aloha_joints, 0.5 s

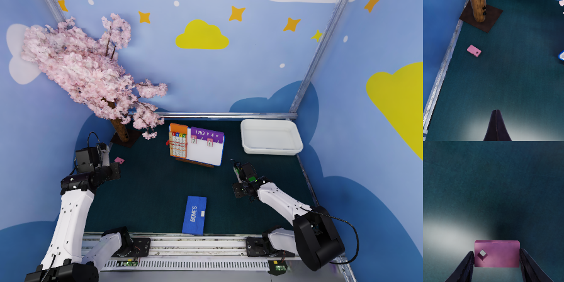R joints 25 72 36 -30 3 5, 250 -202 52, 39 12 -91, 31 -95 1, 50. L joints 12 55 55 -49 2 1, 264 362 211, 65 12 -75, 19 -98 0, 0. Camera -135 -51 894, 63 -1 -78, 0 -100 1
[0.218, 0.956, 0.957, -0.862, 0.028, 0.021, 0.00, 0.433, 1.258, 0.626, -0.517, 0.052, 0.089, 0.52]

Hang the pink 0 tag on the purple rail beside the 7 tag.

[0.218, 0.956, 0.957, -0.862, 0.028, 0.021, 0.00, 0.431, 1.240, 0.649, -0.538, 0.051, 0.089, 0.10]
